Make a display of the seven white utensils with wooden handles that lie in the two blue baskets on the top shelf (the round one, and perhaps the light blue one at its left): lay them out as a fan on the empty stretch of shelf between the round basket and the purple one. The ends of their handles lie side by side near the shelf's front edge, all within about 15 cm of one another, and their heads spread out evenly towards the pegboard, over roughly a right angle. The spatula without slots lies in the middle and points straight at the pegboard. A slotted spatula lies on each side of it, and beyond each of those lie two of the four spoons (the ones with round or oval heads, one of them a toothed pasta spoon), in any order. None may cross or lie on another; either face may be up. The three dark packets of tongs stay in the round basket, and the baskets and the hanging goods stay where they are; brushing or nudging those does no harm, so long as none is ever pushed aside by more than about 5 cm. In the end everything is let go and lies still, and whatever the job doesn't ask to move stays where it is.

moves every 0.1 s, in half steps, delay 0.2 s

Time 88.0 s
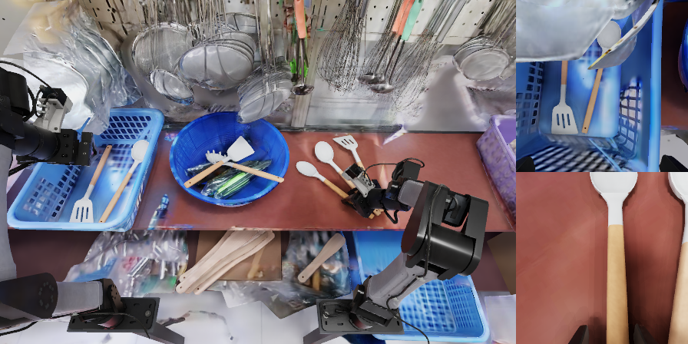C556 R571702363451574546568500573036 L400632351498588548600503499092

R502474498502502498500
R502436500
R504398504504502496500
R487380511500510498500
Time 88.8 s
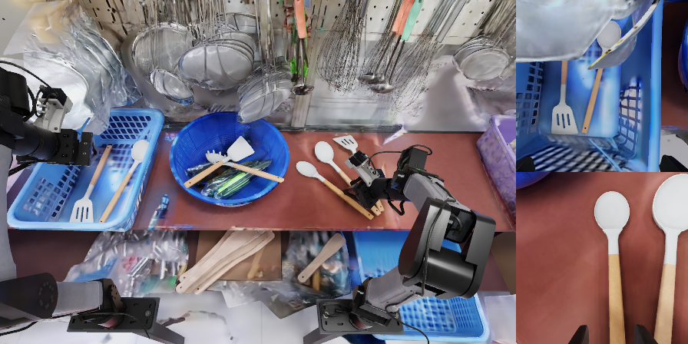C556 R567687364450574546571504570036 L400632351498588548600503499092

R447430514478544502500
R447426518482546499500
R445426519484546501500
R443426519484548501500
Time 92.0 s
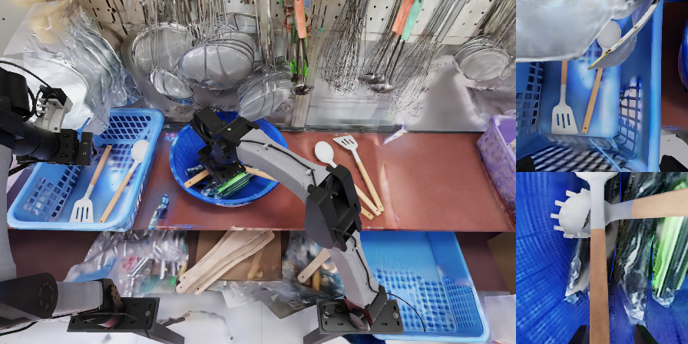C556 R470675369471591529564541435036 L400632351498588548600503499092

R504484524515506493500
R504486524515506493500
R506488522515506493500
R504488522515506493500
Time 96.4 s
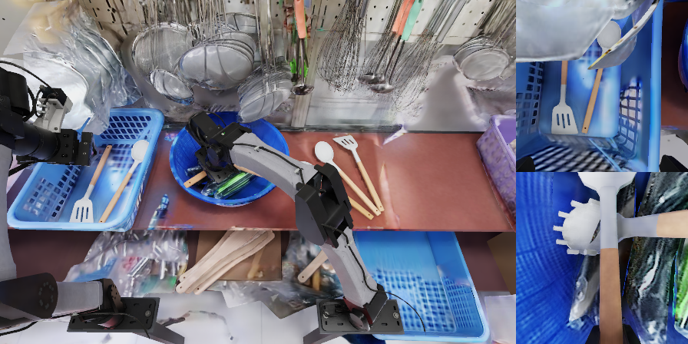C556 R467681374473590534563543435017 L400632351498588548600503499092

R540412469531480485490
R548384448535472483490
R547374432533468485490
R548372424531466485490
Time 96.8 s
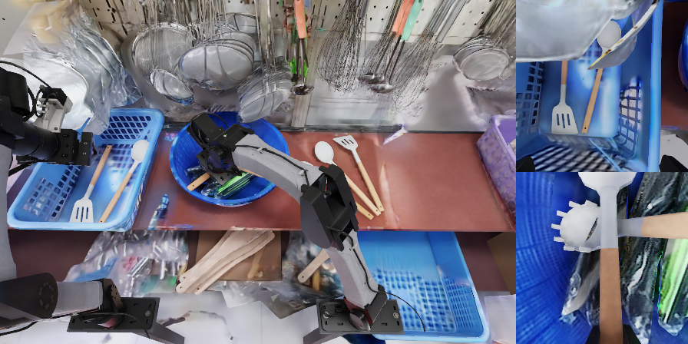C556 R470678370476590536568542440017 L400632351498588548600503499092

R555390415525466484490
R563410409521466482490
R566430418517470483490
R563442433515474485490
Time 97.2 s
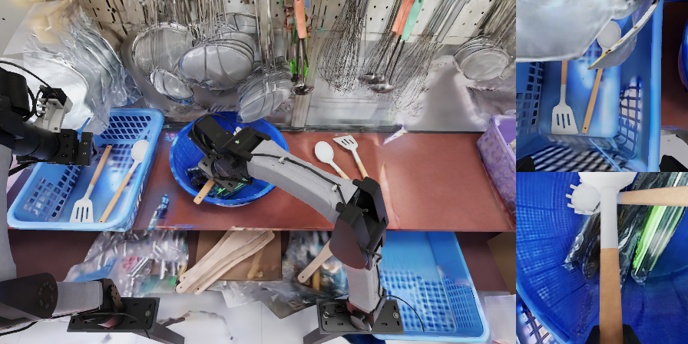C556 R474664359473588539577544455017 L400632351498588548600503499092

R547456464515482489490
R533468485513490493490
R520478498512494495490
R512484503510498495490
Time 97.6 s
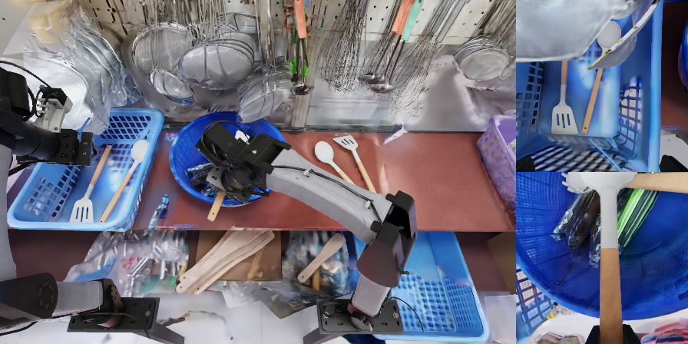C556 R481658346472589537585540466017 L400632351498588548600503499092

R512482505510498497490
R510480505510498497490
R509480507512498499490
R509480507512498499490
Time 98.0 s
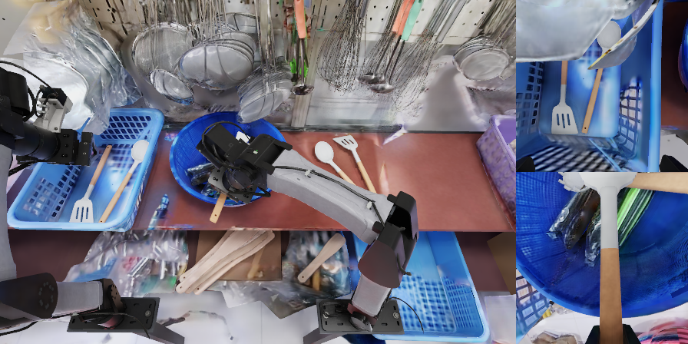C556 R482658345474589536586539467017 L400632351498588548600503499092

R509480507512498499490
R509480507512498499490
R509480507512498499490
R509480507512498499490
R509480507512498499490
R509480507510500499490
R506480505510500501490
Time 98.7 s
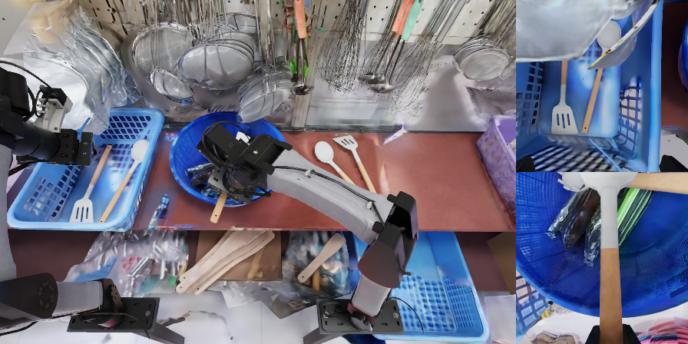C556 R482658345474590536587538468017 L400632351498588548600503499092

R504480504508500501490
R502484502506500502490
R500486502
R500486502
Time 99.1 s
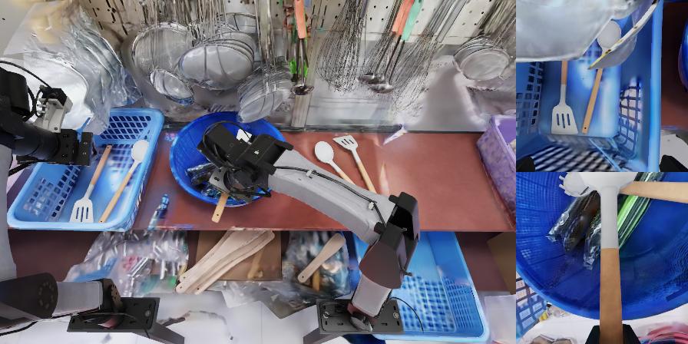C556 R483657346475589538587538469017 L400632351498588548600503499092

R500486502
R500486502
R500486502
R500486502
R500486502
R498488500
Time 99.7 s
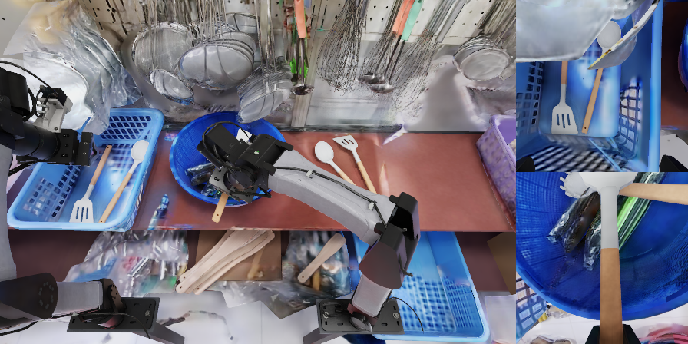C556 R483657346475589539588538469017 L400632351498588548600503499092

R498494500
R498496500
R498496502
R498496502
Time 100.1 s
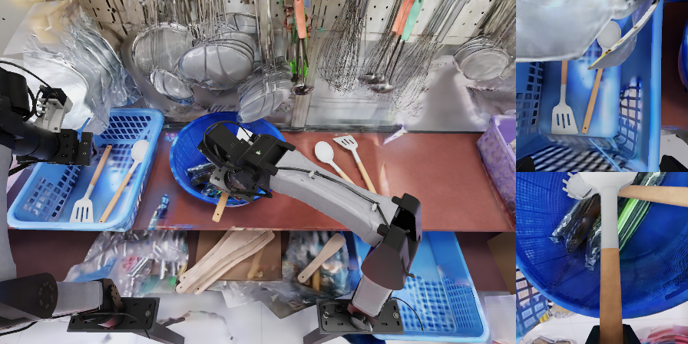C556 R484656346475588540587538470017 L400632351498588548600503499092

R498496502
R498496502
R498496502
R498496502
R498496502
R498496502
R498496502
R513494491502498500490
R529492482502496498490
R568488470505492492490
R599490464509490485490
R627494482510488479490
R641496505512488475490
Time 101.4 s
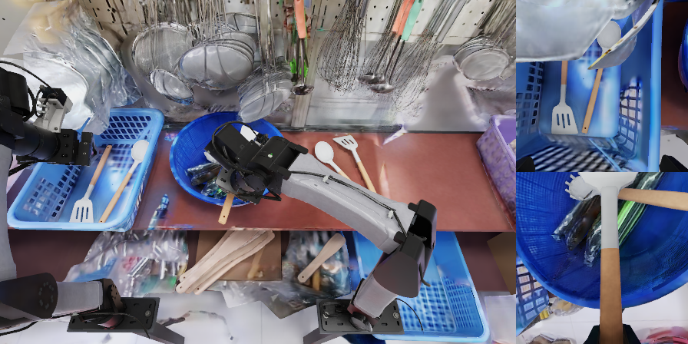C556 R488652343473587542588540474017 L400632351498588548600503499092

R649508534514490473490
R648522542512490469490
R640538545508488471490
R628542550506486475490
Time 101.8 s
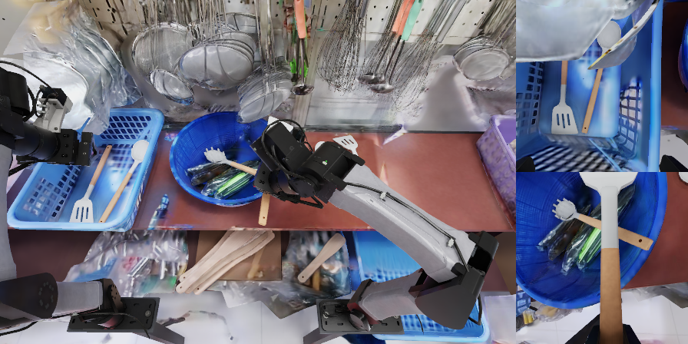C556 R510648343477584549591536480017 L400632351498588548600503499092

R618552551504486480490
R607554554505484486490
R599558554505482488490
R597560554505482492490
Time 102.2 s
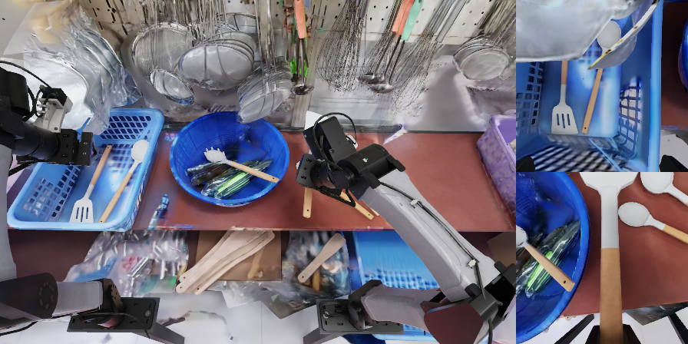C556 R533652350489585552595525480017 L400632351498588548600503499092

R595562556507482493490
R595562556507482493490
R593560557510480495490
R593562561510480495490
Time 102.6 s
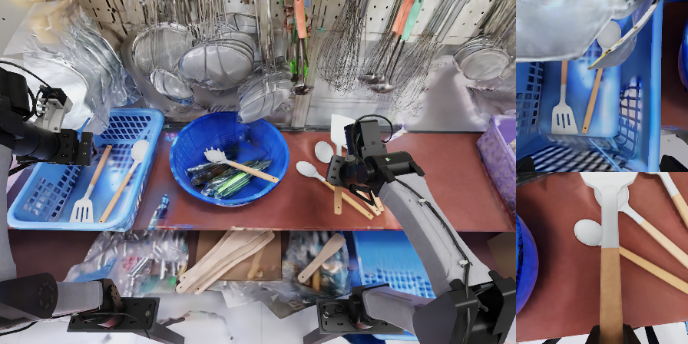C556 R556662357497585552597516479017 L400632351498588548600503499092

R595572562510480495490
R597580562508480495490
R599578562510480495490
R602574564514480495490
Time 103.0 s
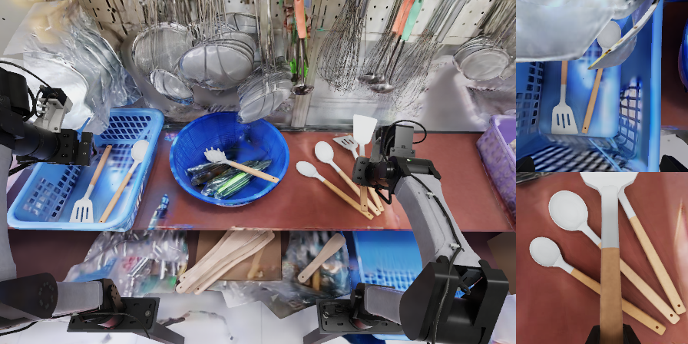C556 R576670363502584554598510481017 L400632351498588548600503499092

R600576566516478495490
R596580568516476495490
R578582570516474495490
R562576571516474495490
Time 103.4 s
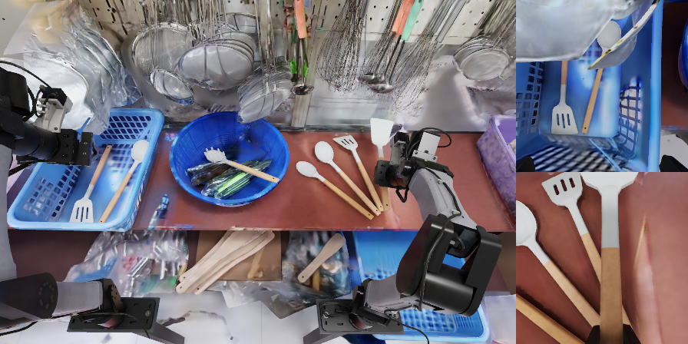C556 R595681370506583555599504484017 L400632351498588548600503499092

R540568575518472497490
R528562578518474497490
R517548567518480499490
R508538552518486503490
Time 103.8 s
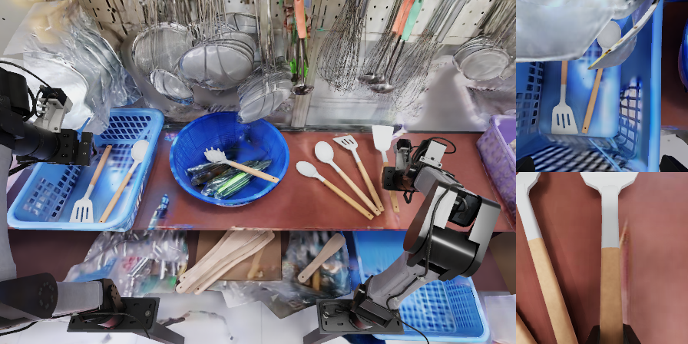C556 R605695377504583555600500493017 L400632351498588548600503499092

R503534538516490505490
R500538530515492507490
R495538518511492509490
R493534511507494511490
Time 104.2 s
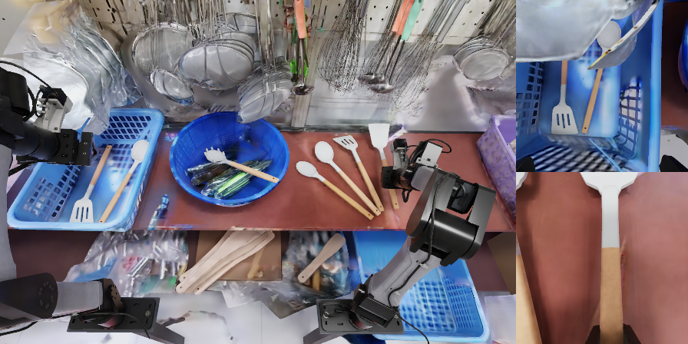C556 R608700382505580559600496498017 L400632351498588548600503499092

R488528505505494512490
R488526501501496512490
R488528499501496512490
R488528499501496514490
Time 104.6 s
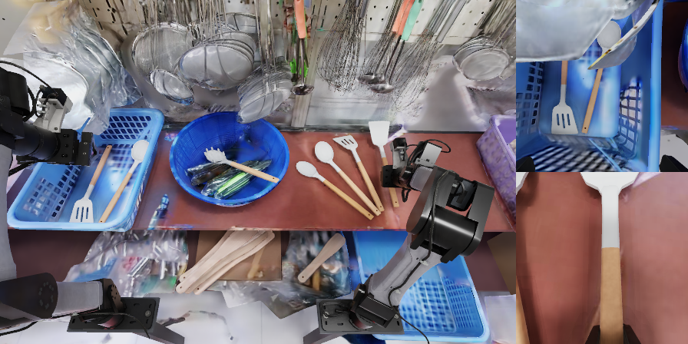C556 R609701384505579561600494498017 L400632351498588548600503499092

R488528499501496514490
R488528499501496514490
R488528499501496514490
R488528499501496512490
R488526499501496512490
R490520497501498510490
R490514499501498508490
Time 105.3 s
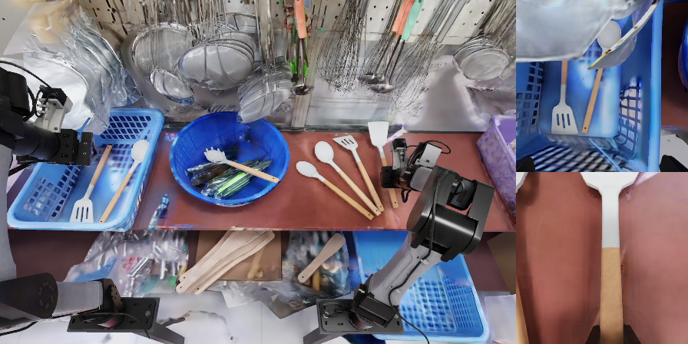C556 R608702384503579561600496499017 L400632351498588548600503499092

R492514499500498506490
R492514497500498506490
R492514497500498506490
R492514497500498506490
R492514497500498506490
R492514497500498506490
R494514498500498506490
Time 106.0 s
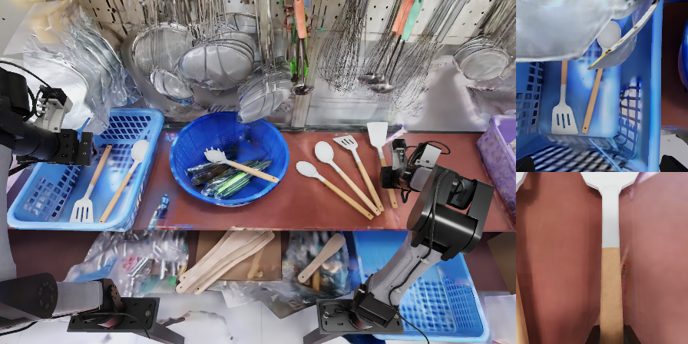C556 R608702384502579562600497500017 L400632351498588548600503499092

R496510498
R498504500
hold
hold
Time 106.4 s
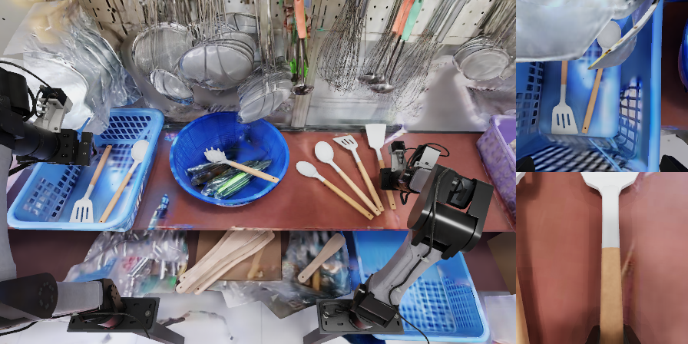C556 R607704384500579562600499500017 L400632351498588548600503499092

hold
hold
R500500500500500500521
R500500500500502500521
R500500498500502500517
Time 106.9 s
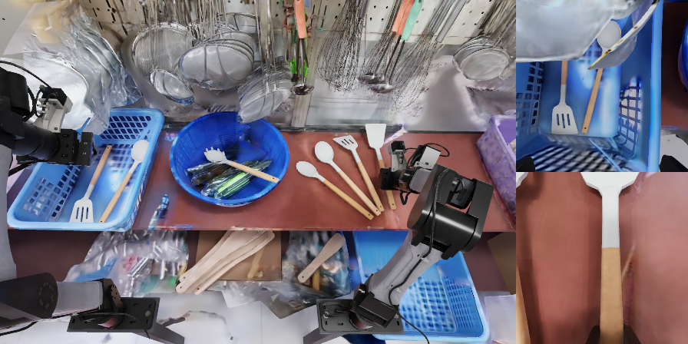C556 R607704384500579562600500501017 L400632351498588548600503499092

R500504496
R498506494
R497506492
R497492492
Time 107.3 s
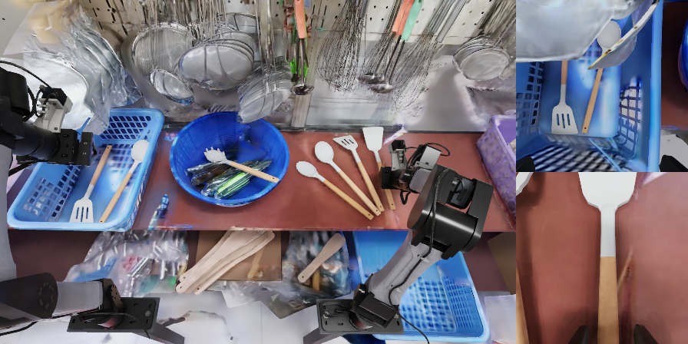C556 R607703385500577563600499501036 L400632351498588548600503499092

R497478490
R495440488
R493402489
R458386473496490498500
R422388456498478496500
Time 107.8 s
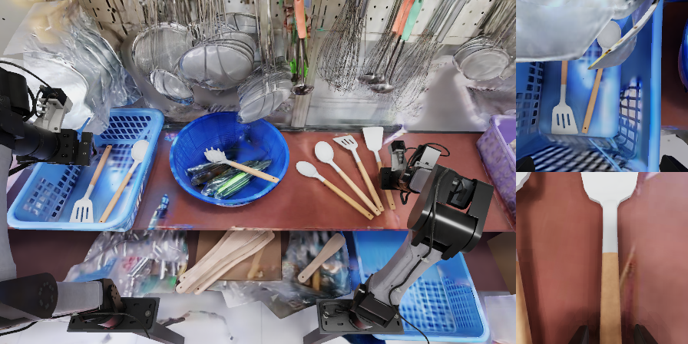C556 R607703384499579562600500501036 L400632351498588548600503499092

R383418439492470495500
R350448436484462497500
R341466441478462498500
R351466444478464496500
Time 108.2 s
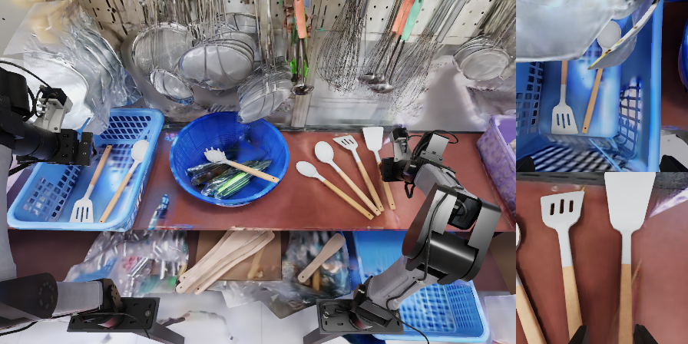C556 R601686382499576565600497506036 L400632351498588548600503499092

R361456449479470492500
R370444454481472490500
R377430464485476487500
R383418471489478487500
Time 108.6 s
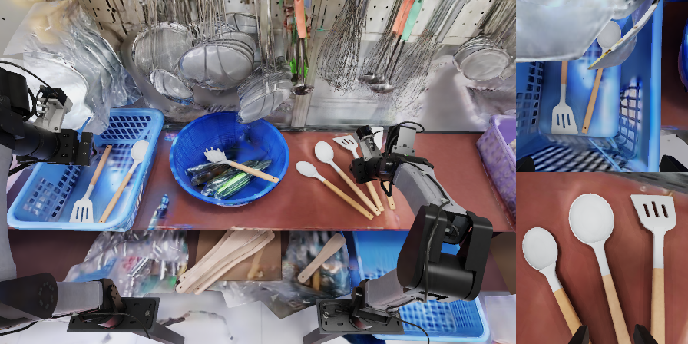C556 R572680376483580557595498532036 L400632351498588548600503499092

R387418469491480487500
R389422465489482487500
R389430463489482485500
R389440463487480485500
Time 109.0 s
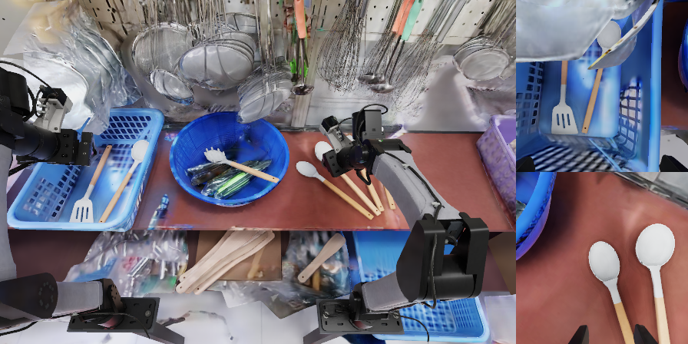C556 R550669375475582552587495549036 L400632351498588548600503499092

R387464463483480483500
R388484461480480480500
R388508457480478478500
R388520459480476478500
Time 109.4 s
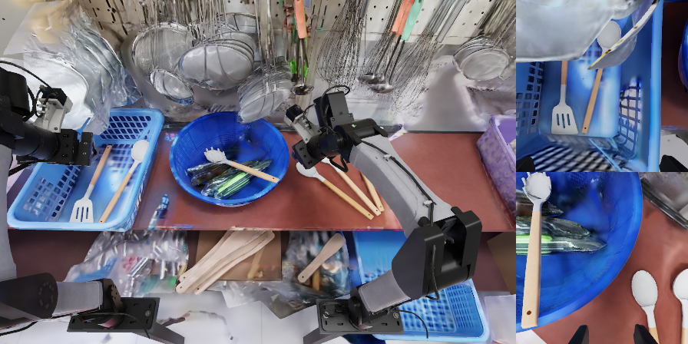C556 R527658373469583546577494564036 L400632351498588548600503499092

R407544471480478478500
R425558486480480480500
R452566500482484481500
R467564509483486483500
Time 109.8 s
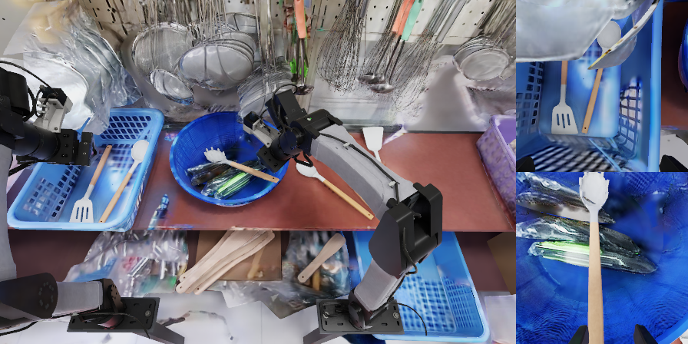C556 R507661369467587535565495575036 L400632351498588548600503499092

R484536503489490487500
R494510495493492491500
R499492484498494494500
R501484484500494494500
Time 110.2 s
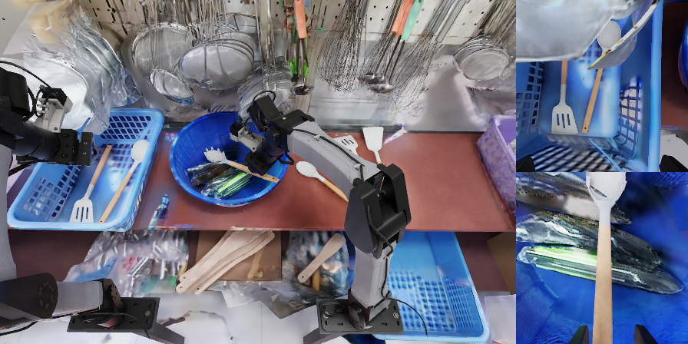C556 R500674373471592525561498579036 L400632351498588548600503499092

R501486484498496494500
R501488484498496494500
R501486484498496494500
R501488484498496494500
R501488484498496494500
R501488484498496494500
R501488484498496494500
R501488484498496494500
R501490484498496494500
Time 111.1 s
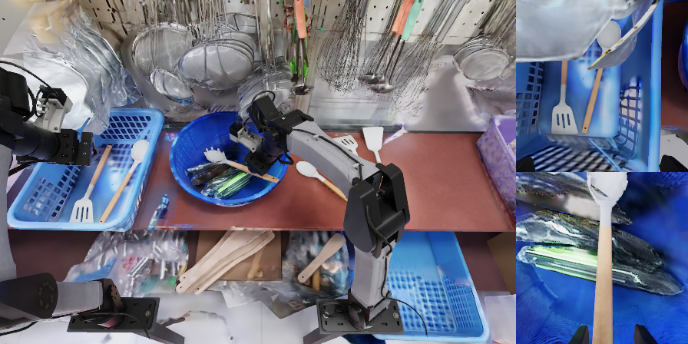C556 R500674373471592525560497580036 L400632351498588548600503499092

R503494486498498494500
R505498490
R508500495
R506498498
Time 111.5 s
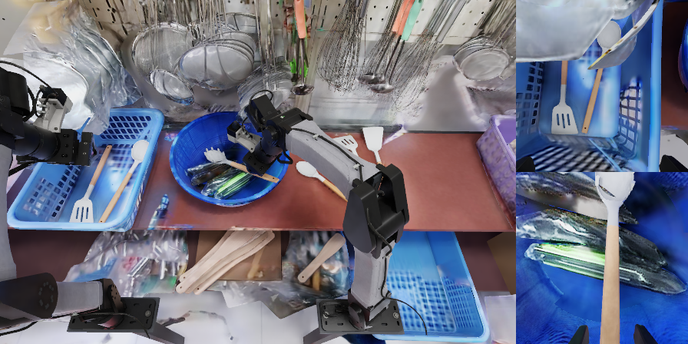C556 R499673371471593524559498581036 L400632351498588548600503499092

R506498500
R506498500
R506498500
R506498500
R506498500
R506496500
R504496500
R504496500
R504496502
R504498500
R504498502
R500510504
R497524508502506496500
R493540515502508496500
R490558519502510496500
R490564521502510496500
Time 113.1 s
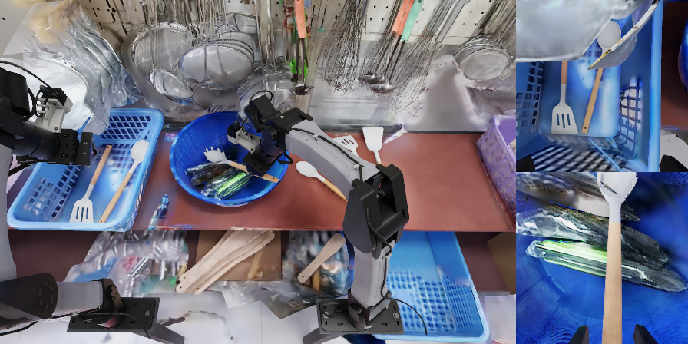C556 R499673371471593523559498581036 L400632351498588548600503499092

R495564516500510496500
R497548512500508496500
R499534510502508498500
R501528508502506498465
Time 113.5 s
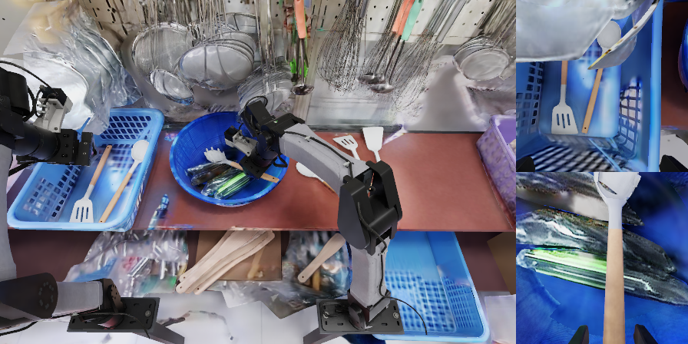C556 R497679372472593523560498580036 L400632351498588548600503499092

R502526506500506496465
R504526504500506496486
R504526504500506496485
R504526504500506496485
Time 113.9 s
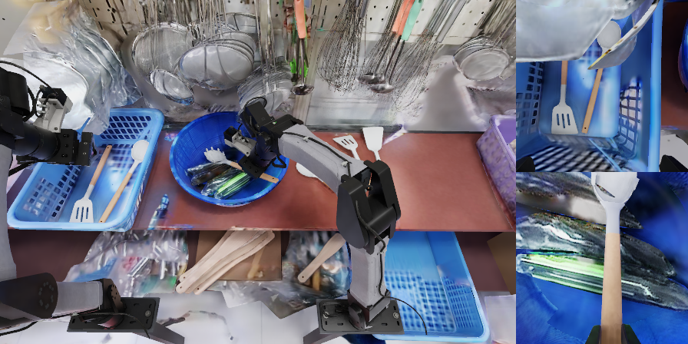C556 R496679373472593524560497580017 L400632351498588548600503499092

R504510500498506496490
R504494498
R507468483498508496490
R510444471498514496490
R520422454498518496490
R533400441500522498490
R556382427502524500490
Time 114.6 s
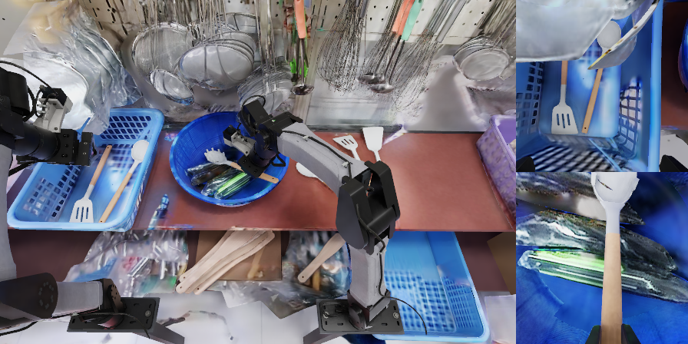C556 R496677371474594523561498579017 L400632351498588548600503499092

R572372424506526502490
R592382422508530501490
R606404419506532500490
R606440425502532496490
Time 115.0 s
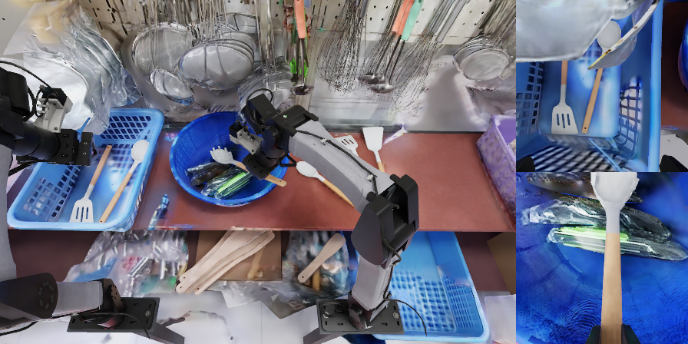C556 R501665362476594523566499575017 L400632351498588548600503499092

R601464436500530494490
R573486464500524494490
R551498484500520494490
R526504498502512496490
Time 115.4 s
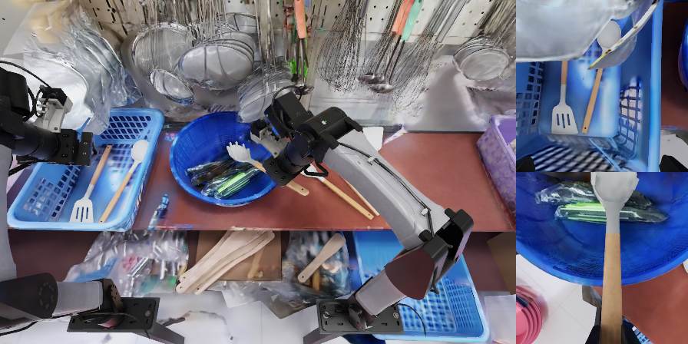C556 R512650350476593529573498568016 L400632351498588548600503499092

R514506503500508498490
R514506503502508498490
R514506503502508498490
R514506505502508498490
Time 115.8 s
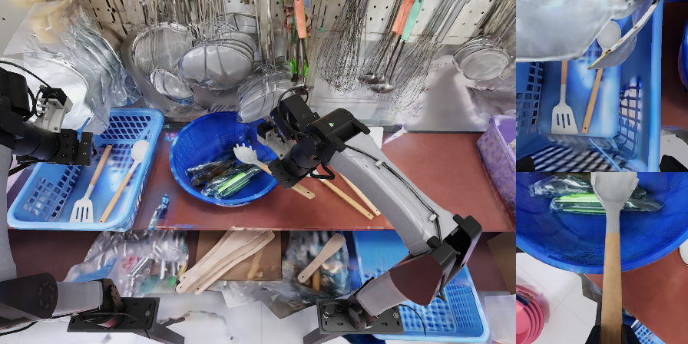C556 R516649348479593528576498565016 L400632351498588548600503499092

R514506505502508498490
R514506503502508498490
R514506503502508498490
R514506503502508498490
R514506505502508498490
R514506505502508498490
R512502505502508500490
R512500505502508500490
R512500505504506500490
R512500505504506500490
R512500505504506500490
R511498507504506500490
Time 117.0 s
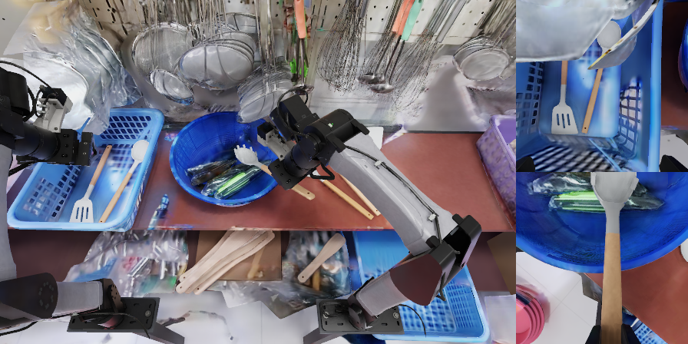C556 R516650348479594528576498565016 L400632351498588548600503499092

R511496507504506500490
R511496507504506500490
R520492502506510500490
R532488497506512502490
R536486495508512501490
R536484493508512501490
R563474487512522503490
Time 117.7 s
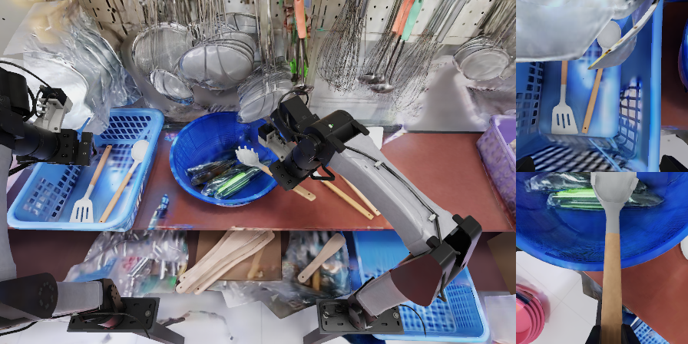C556 R517651347480594528577498564016 L400632351498588548600503499092

R593472480514530503490
R627476488520542504490
R642480498524548504490
R642500519524550502490
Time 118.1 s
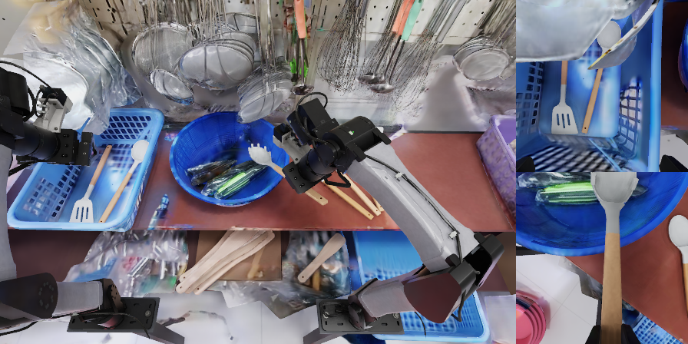C556 R526648345481593532582497557016 L400632351498588548600503499092

R634514539524550502490
R625526554524546500490
R621530560526542500490
R617532561530538498490
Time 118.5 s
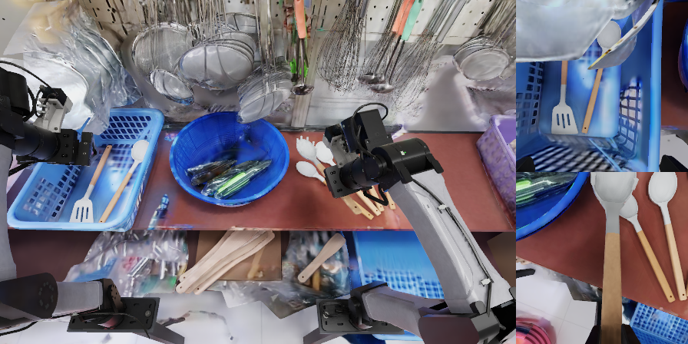C556 R550650345491590542595495531016 L400632351498588548600503499092

R613530561532536497490
R613530561532534497490
R613530561532534495490
R615532561532534495490
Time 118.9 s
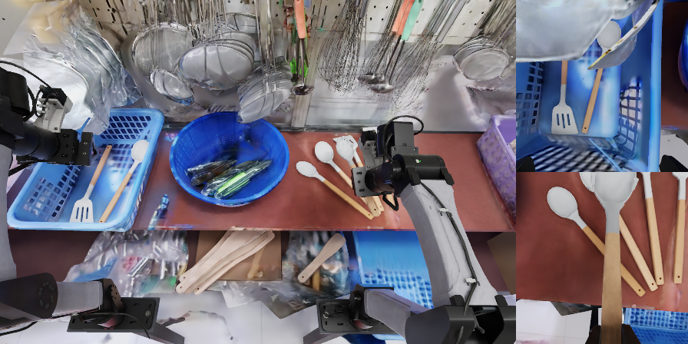C556 R568659349502589546599493509016 L400632351498588548600503499092

R617538561532534495490
R621544560530534494490
R623546558530534494490
R625542556529534492490
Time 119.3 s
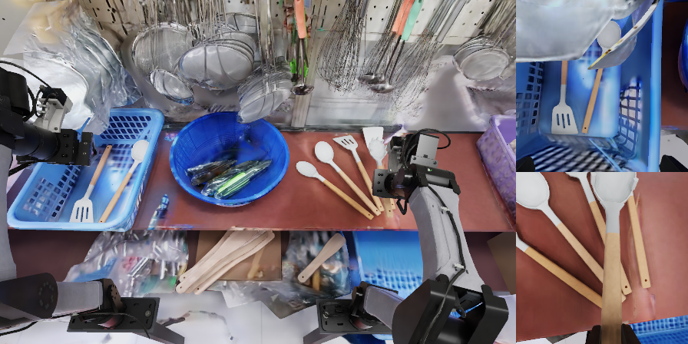C556 R589669354516585550598492483016 L400632351498588548600503499092

R631538554531534491490
R635536551533536491490
R636536547535538491490
R632534543535538489490
